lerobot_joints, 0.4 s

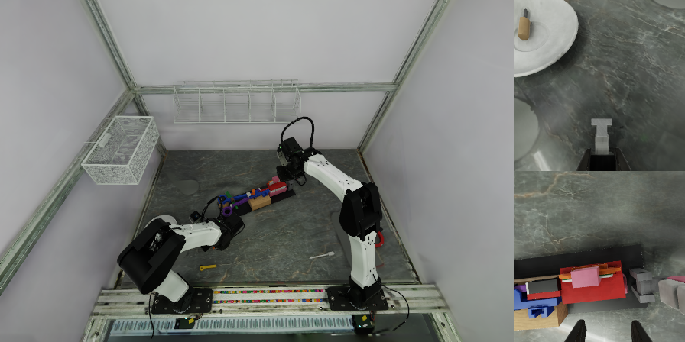R joints 27 121 108 -53 2 10, 458 -82 136, 38 15 -91, 29 -96 -4, 35. L joints -38 89 36 -37 -48 -87, 238 272 42, 45 58 -68, 76 -65 -6, 17. Camera -114 58 871, 64 -2 -77, -2 -100 1
{"right_j1.pos": 27.4, "right_j2.pos": 120.9, "right_j3.pos": 108.4, "right_j4.pos": -52.8, "right_j5.pos": 2.3, "right_j6.pos": 10.2, "right_grip.pos": 38, "left_j1.pos": -38.4, "left_j2.pos": 88.9, "left_j3.pos": 35.6, "left_j4.pos": -37.0, "left_j5.pos": -47.9, "left_j6.pos": -86.5, "left_grip.pos": 19}

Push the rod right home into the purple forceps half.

{"right_j1.pos": 23.2, "right_j2.pos": 114.9, "right_j3.pos": 100.6, "right_j4.pos": -56.8, "right_j5.pos": 0.5, "right_j6.pos": 16.5, "right_grip.pos": 38, "left_j1.pos": -42.2, "left_j2.pos": 89.8, "left_j3.pos": 48.4, "left_j4.pos": -48.1, "left_j5.pos": -47.4, "left_j6.pos": -87.1, "left_grip.pos": 3}
